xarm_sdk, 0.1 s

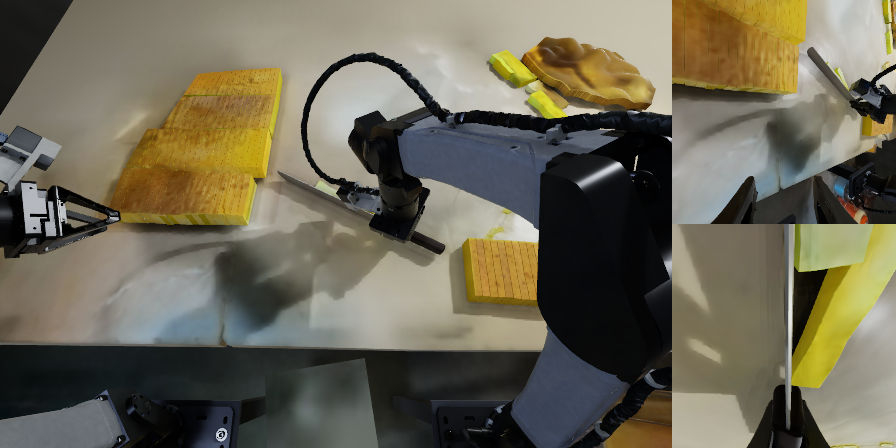R 318 -120 22, 0 -18 -98, 87 -48 9, 16. L 260 311 177, 38 -56 -74, 1 -79 61, 42. Camera 64 -7 557, 45 1 -89, 0 -100 -1
right.set_servo_cartesian([318.2, -120.2, 21.6, 174.8, 8.9, 60.1])
right.set_gripper_position(146)
left.set_servo_cartesian([260.2, 310.8, 176.8, 140.3, -17.1, 14.3])
left.set_gripper_position(381)

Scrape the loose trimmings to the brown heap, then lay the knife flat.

right.set_servo_cartesian([351.7, -138.6, 26.3, 168.6, 9.6, 56.2])
right.set_gripper_position(0)
left.set_servo_cartesian([260.1, 310.8, 176.7, 140.3, -17.1, 14.2])
left.set_gripper_position(383)
